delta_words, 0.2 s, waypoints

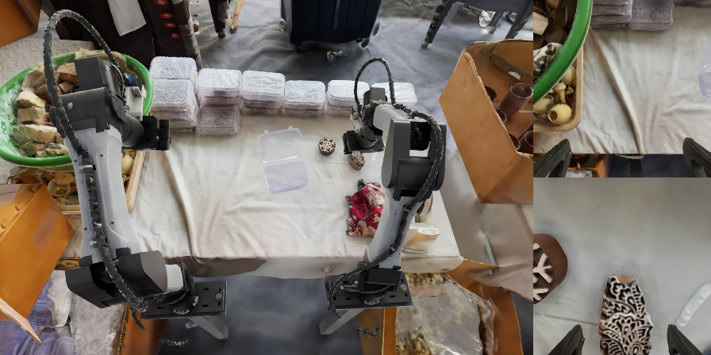R 277 834 610, -3 97 24, 99 0 10, 68. L -269 557 440, -1 88 48, 100 0 1, 93. Camera 878, -1 85 52, 100 1 0

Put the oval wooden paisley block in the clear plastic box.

R down 15 near 5 tipnear 1 close 1
